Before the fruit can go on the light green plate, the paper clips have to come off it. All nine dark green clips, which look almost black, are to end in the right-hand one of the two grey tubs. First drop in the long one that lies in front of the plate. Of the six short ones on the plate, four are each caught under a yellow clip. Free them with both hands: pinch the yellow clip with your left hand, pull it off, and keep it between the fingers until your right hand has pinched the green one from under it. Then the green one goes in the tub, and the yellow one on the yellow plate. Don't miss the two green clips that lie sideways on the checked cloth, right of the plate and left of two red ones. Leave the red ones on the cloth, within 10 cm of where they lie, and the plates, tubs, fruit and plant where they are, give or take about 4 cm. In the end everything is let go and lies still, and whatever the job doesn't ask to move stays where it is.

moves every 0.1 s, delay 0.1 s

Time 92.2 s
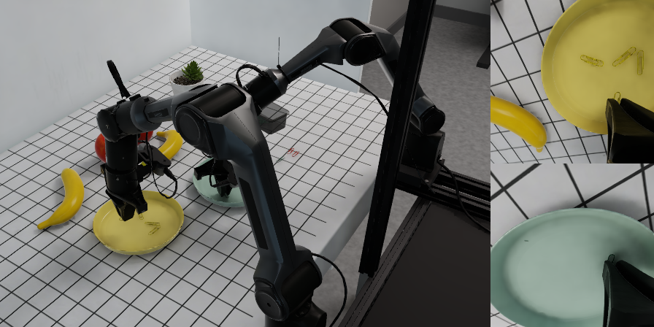C536 R490695487492599511409497458007 L442687456494600506561508422007

R509452561495517507494
R511452570495520508494
R512456574495521508494
R513459575496521507494
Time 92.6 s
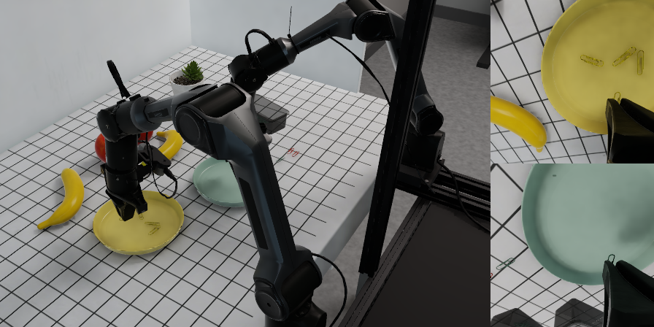C536 R495683511489599509402491480007 L442687456494600506561508422007

R514463576496521506494
R515466577496520506494
R516470576496520504494
R517474574496520503494
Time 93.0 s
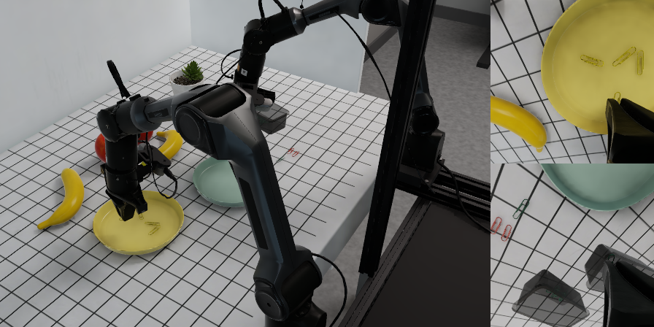C536 R500677538487599509401486507007 L442687456494600506561508422007

R516479567497518502494 L501501500
R515483562497516501494 L501503500
R515498548496513498494 L500507499
R516512537494511495494 L500510499
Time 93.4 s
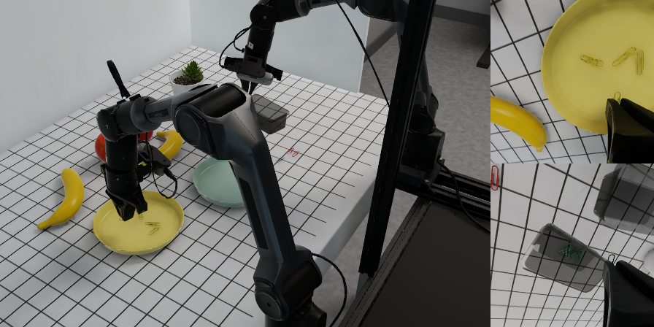C536 R506675561488599509405486529007 L442687456494600506561508422007

R512523518494506494494 L501515498
R507526504494502494494 L501518498
R502521497496499496494 L501518499
R500516496497498497494 L501517499
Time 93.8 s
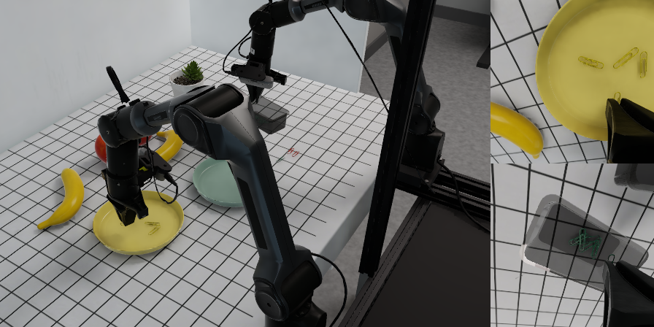C536 R510686565498600503406497535007 L442691456495600505561507421007

R498508498 L501514499
R497502498499498500494 L500511499
R496497498 L500507499
R496493498 L501505499
